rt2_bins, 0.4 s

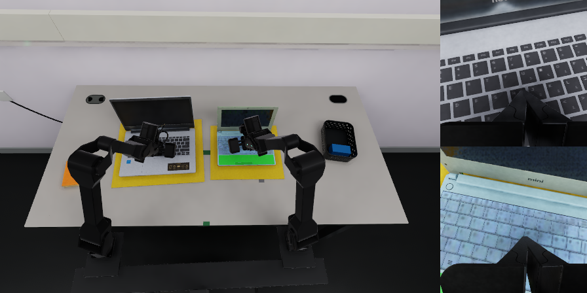R 428 -191 51, 54 11 -83, 21 -98 0, 0. L 418 202 27, 54 -10 -84, -16 -99 1, 0. Camera -143 -39 1000, 50 -3 -86, -2 -100 2

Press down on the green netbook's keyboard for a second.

0 131 128 110 129 128 129 255 119 128 148 127 126 128 255
